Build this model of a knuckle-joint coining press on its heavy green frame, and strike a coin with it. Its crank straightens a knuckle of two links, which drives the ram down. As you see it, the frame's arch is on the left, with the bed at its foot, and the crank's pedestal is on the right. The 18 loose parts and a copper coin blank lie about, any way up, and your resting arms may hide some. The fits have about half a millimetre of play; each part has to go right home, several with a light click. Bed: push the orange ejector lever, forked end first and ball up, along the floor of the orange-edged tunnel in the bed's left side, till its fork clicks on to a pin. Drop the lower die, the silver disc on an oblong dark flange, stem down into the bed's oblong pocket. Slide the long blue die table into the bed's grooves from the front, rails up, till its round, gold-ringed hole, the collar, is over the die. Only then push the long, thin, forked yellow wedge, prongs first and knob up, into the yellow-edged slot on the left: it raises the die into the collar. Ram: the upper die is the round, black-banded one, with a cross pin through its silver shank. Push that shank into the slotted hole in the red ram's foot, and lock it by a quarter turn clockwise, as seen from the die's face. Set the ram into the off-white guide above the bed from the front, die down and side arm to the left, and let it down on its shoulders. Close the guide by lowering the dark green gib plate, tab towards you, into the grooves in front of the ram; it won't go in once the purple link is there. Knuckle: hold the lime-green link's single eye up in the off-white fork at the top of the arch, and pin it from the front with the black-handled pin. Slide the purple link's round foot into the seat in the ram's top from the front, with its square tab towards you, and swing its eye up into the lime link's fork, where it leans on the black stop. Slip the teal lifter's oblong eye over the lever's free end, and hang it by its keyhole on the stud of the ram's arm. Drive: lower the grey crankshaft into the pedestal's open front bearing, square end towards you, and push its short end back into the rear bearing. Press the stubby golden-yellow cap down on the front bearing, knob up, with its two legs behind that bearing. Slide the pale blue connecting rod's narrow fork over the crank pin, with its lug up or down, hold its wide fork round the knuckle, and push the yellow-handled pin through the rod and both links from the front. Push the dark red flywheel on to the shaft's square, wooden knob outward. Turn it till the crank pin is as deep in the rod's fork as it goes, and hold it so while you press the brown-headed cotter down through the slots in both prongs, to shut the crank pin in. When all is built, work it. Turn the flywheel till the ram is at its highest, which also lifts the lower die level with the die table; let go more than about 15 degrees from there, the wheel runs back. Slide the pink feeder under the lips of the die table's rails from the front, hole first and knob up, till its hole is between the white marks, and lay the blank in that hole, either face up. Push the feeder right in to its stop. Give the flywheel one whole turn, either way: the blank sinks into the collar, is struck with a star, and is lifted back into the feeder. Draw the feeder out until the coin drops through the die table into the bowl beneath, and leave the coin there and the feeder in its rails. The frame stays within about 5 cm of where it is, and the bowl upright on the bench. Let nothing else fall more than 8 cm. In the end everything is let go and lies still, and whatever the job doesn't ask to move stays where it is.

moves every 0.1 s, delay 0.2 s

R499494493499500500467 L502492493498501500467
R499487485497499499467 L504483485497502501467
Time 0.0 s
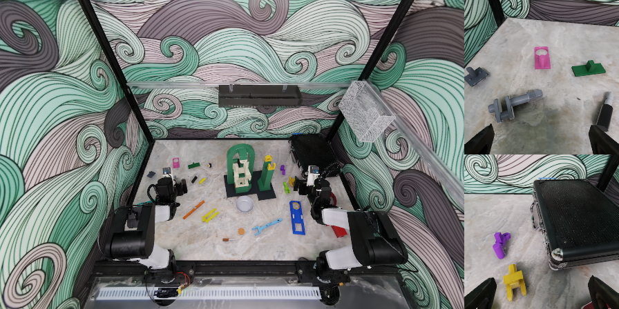C550 R592697379506537593600497495093 L427706377482549585598501520094

R502484484493499498482 L503477483493503502481
R506485486489498497500 L501478484489505502500
R507494489483497497500 L501487484482507502500
R508497490479496496500 L502491482478509502500
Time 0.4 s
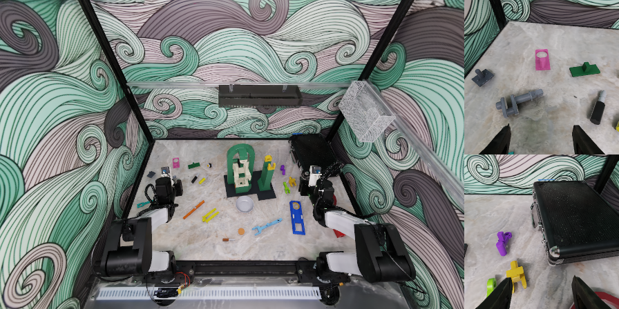C550 R593693375506540591600496495060 L428698373484551585598502518061

R506495485478495497500 L502490475477510502500
R504494480478493498500 L504488469477511501500
R503492473478493499500 L506486461477511500500
R502490468478493500500 L507484456477511499500
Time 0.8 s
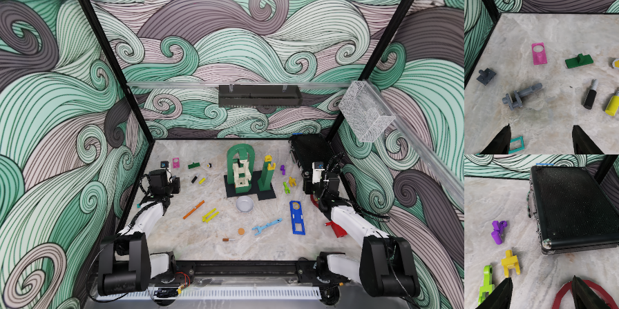C550 R596690373506556583600492498060 L428692369489564576599506509061

R499488464479493501500 L509483452478511498500
R498487461480493501500 L510483449479511498500
R497490466483494501500 L510488456482509497500
R496489462483494502500 L511488455484508497500
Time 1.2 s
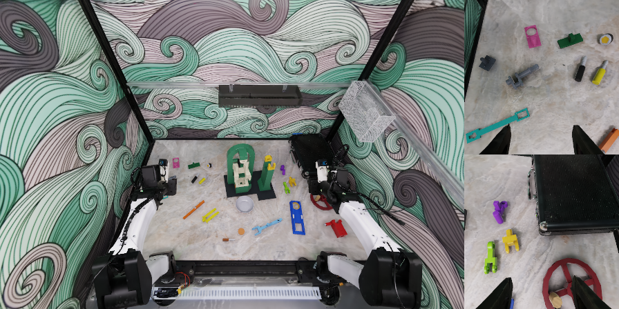C550 R598686365503570571600492504060 L429685359496577564600506499061

R495487460484494503500 L511487456485507497500
R496485465487495503500 L509488462489506497500
R495484467490495503500 L508487468491505497500
R494487470491495503500 L507491472493504497500
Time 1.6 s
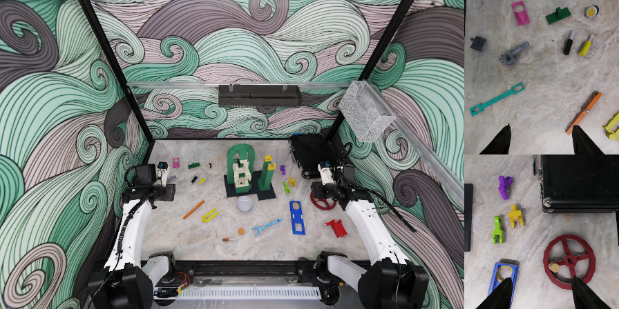C550 R598682356499580560599495508060 L432680348502584554600503491061

R494488472492496503500 L507491475494504498500
R494487476494496503500 L506490479496503498500
R494488480495497502500 L504491486497502499500
R495489483496497502500 L502493491
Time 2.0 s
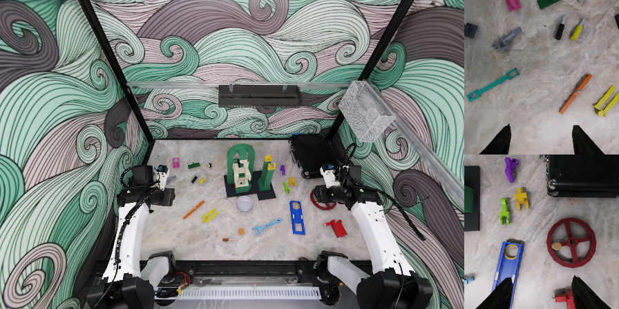C550 R597680349496585552599497511060 L433679342505588548599501488061

R495489486497497502500 L502495495
R496488488499497502500 L501495496
R496487488499498502500 L501494497
R496487489 L501494498
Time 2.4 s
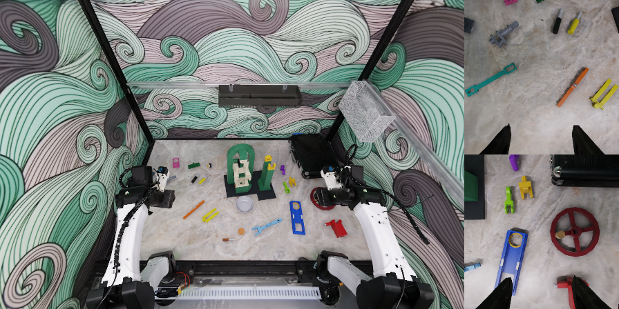C550 R596679345495588548599499513060 L434678340505588546599500488061

R496488491 L501495499
R497490494 L501497499
R497491496 L500498499
R498491498
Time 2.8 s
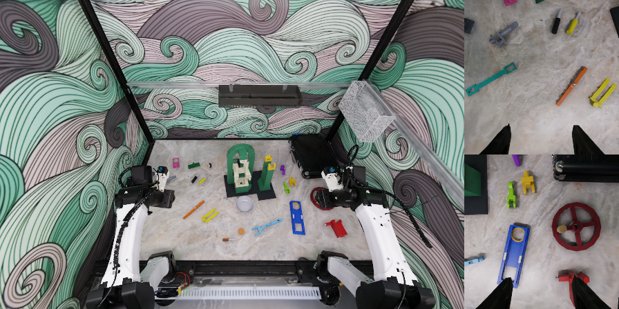C550 R596678342494588547599500513060 L434677340506588546599500487061

R498490499
R498490499
R498491499
R499495499
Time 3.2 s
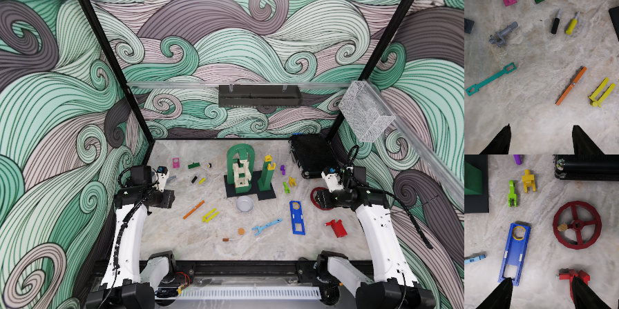C550 R596677342493588547599500513060 L434677339506588546599500487061

hold
hold
hold
hold
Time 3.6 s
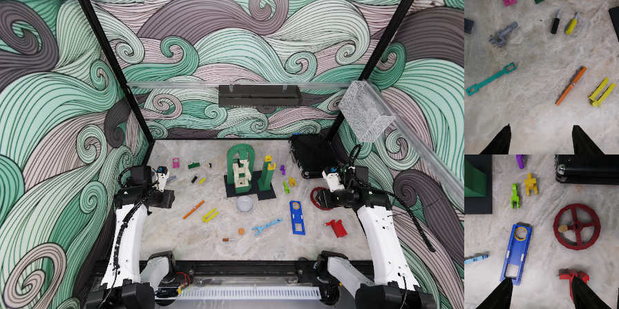C550 R596676341492588548599501514060 L434677339506588546599500487061

hold
L504502500501504498477
L508503500502508497477
L511517505504513495488
L514532509506516494500
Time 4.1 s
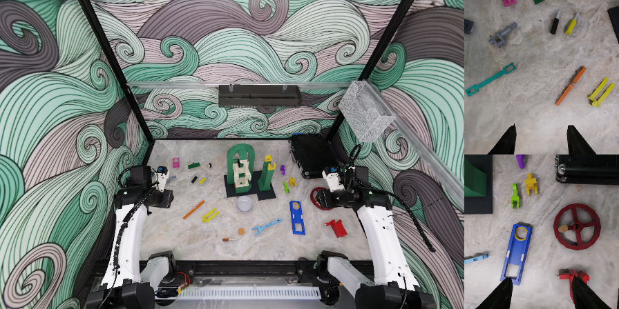C550 R595676341492587548599501514060 L434677339508588547599499485039

L513537510505515494500
L512531513509517495500
L511523517514518495500
L509520516515517495500
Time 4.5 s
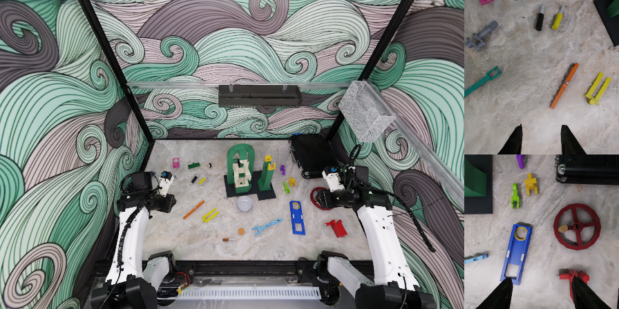C550 R595676341492588548599501514060 L437686340519586548596494472039

L510517512514515496500
L510511511512513497500
L510509509511511497500
L509509506509509497500
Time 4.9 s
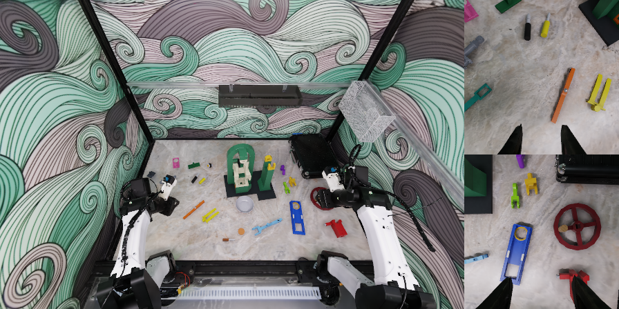C550 R595676341492588548599501514060 L439692343529579554591494460039

L508510504507508497500
L509510502506507497500
L509510502506507496500
L510512500506507496500
